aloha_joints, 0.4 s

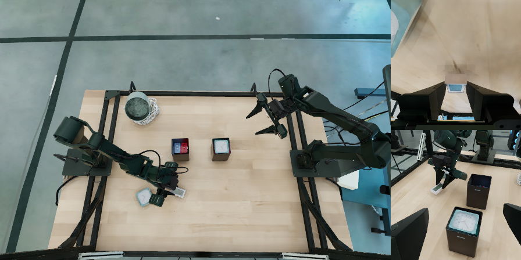R joints -48 63 45 -33 -64 -48, 84 -188 249, -37 86 -34, 92 40 0, 69. L joints -17 97 35 8 3 -2, -124 124 27, -24 -54 -81, 94 -33 -6, 33. Camera -302 38 1056, 41 -1 -91, 0 -100 1
[-0.303, 1.689, 0.611, 0.135, 0.055, -0.027, 0.41, -0.838, 1.099, 0.779, -0.572, -1.120, -0.843, 0.86]

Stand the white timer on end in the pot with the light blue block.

[-0.314, 1.692, 0.758, -0.121, 0.065, -0.154, 0.00, -0.838, 1.099, 0.779, -0.572, -1.120, -0.843, 0.87]
